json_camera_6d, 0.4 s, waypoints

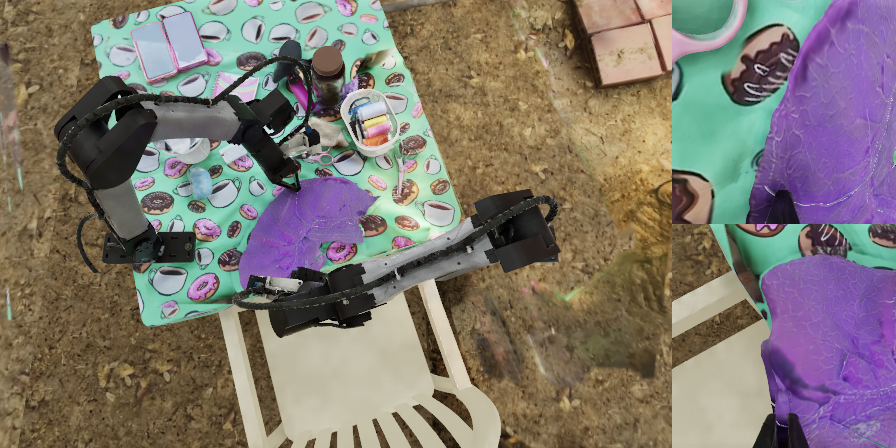R -95 139 792, -51 6 86, 22 -95 20, 8. L -93 -86 909, 47 56 68, 43 53 -73, 0. Camera 879, 0 -24 -97
{"right": {"position": [-0.095, 0.139, 0.792], "rotation": [-0.832, -0.292, -0.471, 0.221, -0.954, 0.201], "gripper": 0.008}, "left": {"position": [-0.093, -0.086, 0.909], "rotation": [0.771, -0.636, -0.003, 0.431, 0.526, -0.734], "gripper": 0.000}}

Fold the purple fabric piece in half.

{"right": {"position": [-0.087, 0.096, 0.753], "rotation": [-0.644, -0.484, -0.593, 0.338, -0.875, 0.348], "gripper": 0.000}, "left": {"position": [-0.093, -0.087, 0.917], "rotation": [0.771, -0.637, -0.009, 0.434, 0.535, -0.725], "gripper": 0.000}}
